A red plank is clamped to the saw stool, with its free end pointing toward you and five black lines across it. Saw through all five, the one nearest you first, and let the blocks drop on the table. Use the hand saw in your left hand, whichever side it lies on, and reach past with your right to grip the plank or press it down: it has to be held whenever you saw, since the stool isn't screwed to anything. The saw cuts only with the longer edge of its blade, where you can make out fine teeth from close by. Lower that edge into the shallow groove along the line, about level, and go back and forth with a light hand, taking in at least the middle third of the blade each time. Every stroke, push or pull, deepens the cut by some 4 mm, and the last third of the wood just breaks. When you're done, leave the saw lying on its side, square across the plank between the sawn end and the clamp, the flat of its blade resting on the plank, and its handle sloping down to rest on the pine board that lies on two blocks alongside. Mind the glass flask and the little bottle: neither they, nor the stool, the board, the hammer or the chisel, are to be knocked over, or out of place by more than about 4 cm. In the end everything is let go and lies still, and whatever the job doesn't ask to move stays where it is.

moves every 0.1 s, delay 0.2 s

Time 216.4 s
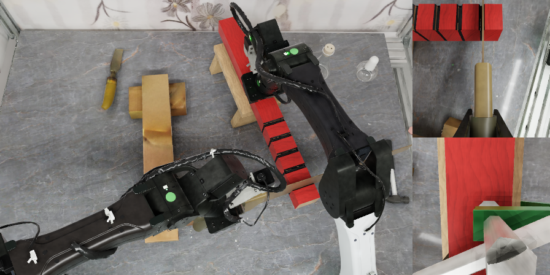C567 R533714372489594533594499534050 L519699298552584516532498405025

R501507500 L417492462493503506490
R501507500 L486491494500500496490
R500507500 L538492520505497489490
R500507500 L582499536506497488490
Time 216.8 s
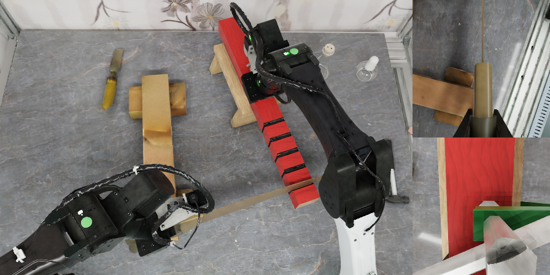C567 R533714372489594533594499534050 L486697287544589514533498406025

R500507500 L608499545506497487490
R500507500 L595496538505498491490
R500507500 L570497527502499496490
R500507500 L520496507500500500490
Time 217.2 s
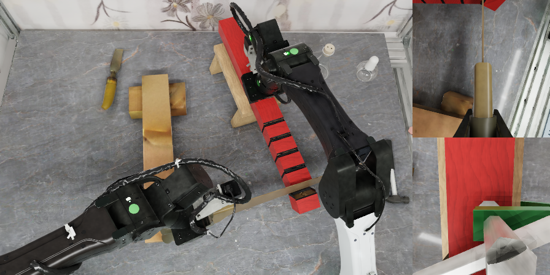C567 R533714372489594533594499534050 L507702294548587514533497406025

R500507500 L484497493498501504490
R501507500 L445497477496502507490
R501507500 L419496465495503509490
R500507500 L405491459494503509490
